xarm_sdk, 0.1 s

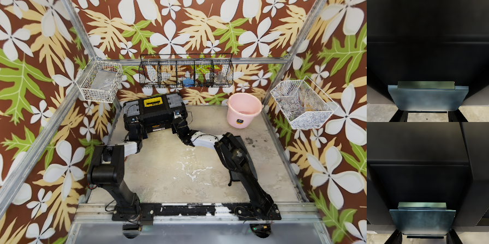R 511 100 96, 87 24 -43, 27 -96 0, 43. L 448 343 88, 79 21 -57, 26 -97 0, 43. Camera -110 45 874, 62 1 -78, 0 -100 -2
right.set_servo_cartesian([510.5, 100.0, 95.8, 179.7, -64.6, 16.0])
right.set_gripper_position(394)
left.set_servo_cartesian([447.7, 343.1, 88.2, 179.8, -55.1, 15.1])
left.set_gripper_position(393)

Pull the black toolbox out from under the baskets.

right.set_servo_cartesian([468.9, 65.9, 92.3, 178.5, -61.1, 13.6])
right.set_gripper_position(0)
left.set_servo_cartesian([414.5, 315.0, 83.7, 181.4, -54.7, 11.3])
left.set_gripper_position(0)
